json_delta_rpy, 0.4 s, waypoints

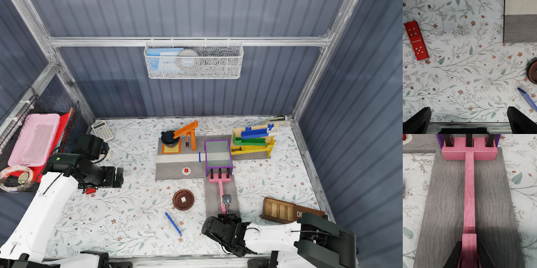R 188 -134 38, 72 3 -69, 2 -100 -1, 14. L 253 284 218, 29 1 -96, 0 -100 -1, 88. Camera -113 -45 925, 63 0 -78, -2 -100 -1

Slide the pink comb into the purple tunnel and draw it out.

{"right": {"position": {"x": 11.4, "y": 1.6, "z": -2.7}, "rotation": {"roll": -0.5, "pitch": 0.3, "yaw": 0.3}, "grip": 0.14}, "left": {"position": {"x": 0.2, "y": -0.2, "z": 0.2}}}
